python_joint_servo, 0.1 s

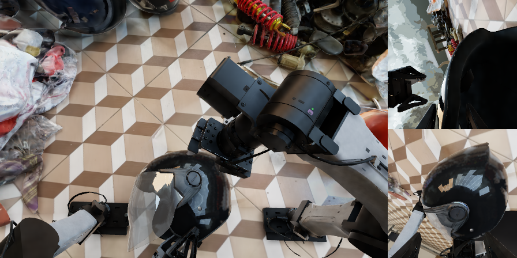R joints 54 95 112 -92 -21 76, 135 -18 292, -16 41 -90, -36 -87 -34, 79. L joints -127 98 67 -88 -78 -13, -15 14 213, 84 -51 -18, 1 34 -94, 38. Camera 54 4 725, 32 2 -95, 3 -100 -1
right.servo_j([0.946, 1.651, 1.955, -1.612, -0.372, 1.329])
right.gripper.move(0.079)
left.servo_j([-2.213, 1.719, 1.178, -1.540, -1.364, -0.219])
left.gripper.move(0.038)

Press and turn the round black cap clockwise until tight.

right.gripper.move(0.080)
left.servo_j([-2.211, 1.713, 1.177, -1.528, -1.381, -0.206])
left.gripper.move(0.078)
